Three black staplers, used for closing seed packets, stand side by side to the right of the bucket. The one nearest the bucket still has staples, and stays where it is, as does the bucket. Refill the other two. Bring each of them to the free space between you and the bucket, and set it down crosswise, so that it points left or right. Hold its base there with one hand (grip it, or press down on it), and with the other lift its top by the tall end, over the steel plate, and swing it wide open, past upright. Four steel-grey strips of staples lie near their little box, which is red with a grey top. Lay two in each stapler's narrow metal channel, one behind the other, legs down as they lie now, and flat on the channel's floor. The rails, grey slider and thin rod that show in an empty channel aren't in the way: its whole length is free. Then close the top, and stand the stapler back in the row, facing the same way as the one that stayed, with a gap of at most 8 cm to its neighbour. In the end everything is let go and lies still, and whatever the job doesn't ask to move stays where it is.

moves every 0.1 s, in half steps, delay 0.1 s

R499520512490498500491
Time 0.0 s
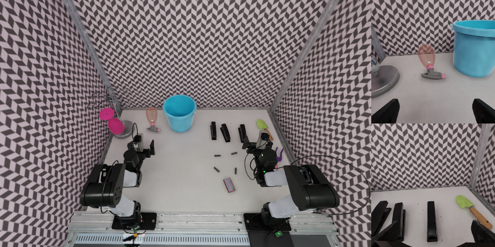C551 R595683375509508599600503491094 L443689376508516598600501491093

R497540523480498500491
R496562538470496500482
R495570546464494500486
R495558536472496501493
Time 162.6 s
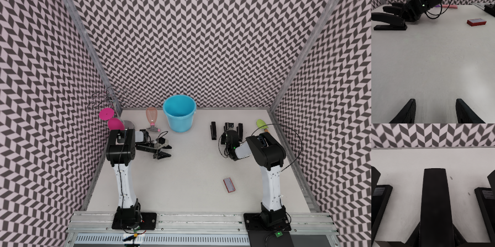C551 R570720407507544589600498493032 L478714369593537497498498400051

R492500504
R492502504
R492500504
R493500502
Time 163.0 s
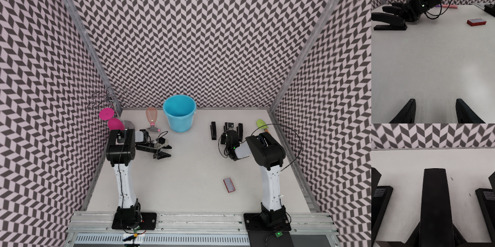C551 R569720408506544590600499493032 L478714369593537497498498400051

R494502501
R496502499
R496502499
R496502499
R496500499
R496502499
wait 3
R498500499500500500528
R498500499500500500528
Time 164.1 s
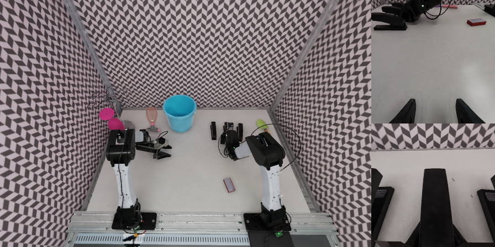C551 R569720408506543590600499494035 L478714369593537497498498400051

R498500499498500499519
hold
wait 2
R501478496
R502456494
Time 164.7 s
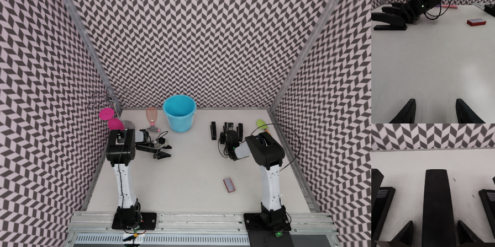C551 R568720408505543590600500494058 L478714369593537497498498400051

R503426487
R505396484
R506380462512504501500
R509368446519506505500
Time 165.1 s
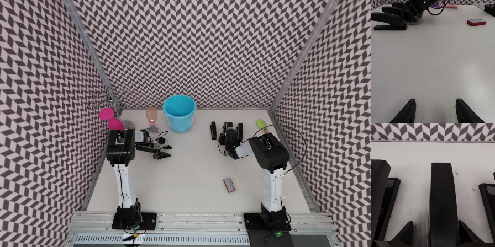C551 R567718404504551586600498497058 L478714369593537497498498400051

R508384443522508504506
R513402457522510504506
R515414477524512505500
R519420485524514505500
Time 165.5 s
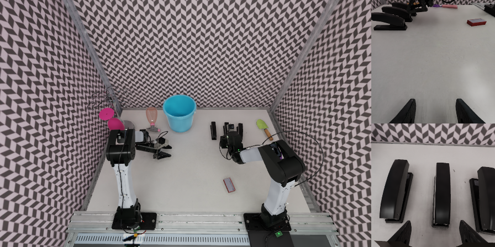C551 R565710392501553585600497500063 L478714369593537497498498400051

R518420493525514507500
R517418501527514508500
R516418505527514508500
R518420506527514508500
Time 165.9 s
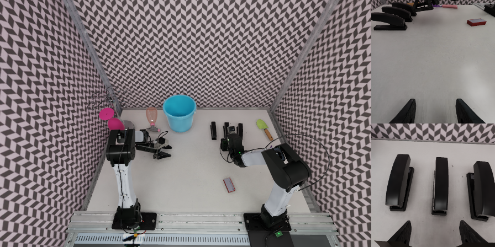C551 R565709387502554584600496500063 L478714369593537497498498400051

R516420505527512508500
R516420505527512508500
R515422507528512506500
R516424512528512506500
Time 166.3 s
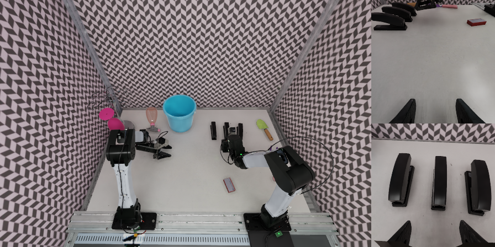C551 R565707384502554584600496500063 L478714369593537497498498400051

R517428518527512508500
R517428521527512508500
R517426521527512508500
R517426523528512509500
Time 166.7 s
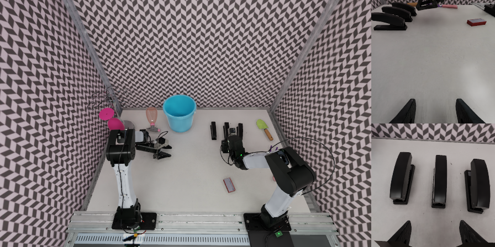C551 R565707384502554584600496500063 L478714369593537497498498400051

R516432522527512508500
R509452517521508506500
R506472512514506505500
R504484508508502503500
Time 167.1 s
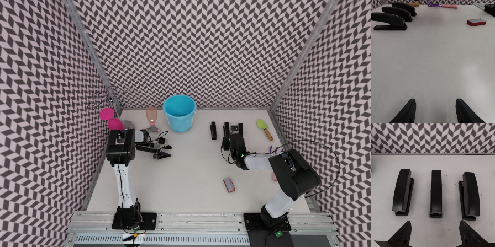C551 R566700385505546589600498496063 L478714369593537497498498400051

R501490506
R500496503
hold
hold
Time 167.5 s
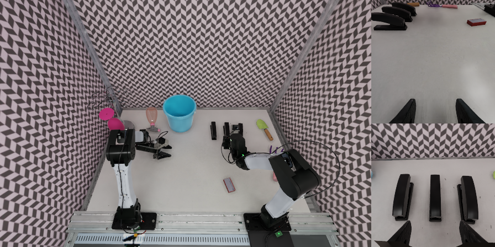C551 R567698386505544590600499495063 L478714369593537497498498400051

hold
hold
hold
hold
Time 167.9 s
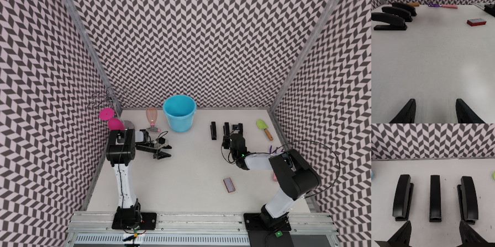C551 R567698386505543590600499495063 L478714369593537497498498400051

hold
hold
hold
hold
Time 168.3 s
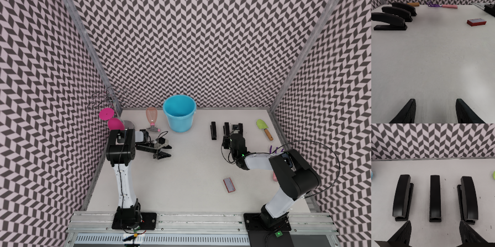C551 R567698386505543590600499495063 L478714369593537497498498400051

hold
hold
hold
hold
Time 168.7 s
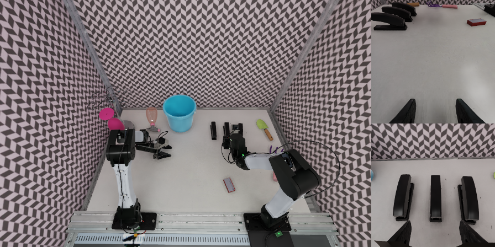C551 R567698386505543590600500495063 L478714369593537497498498400051

done
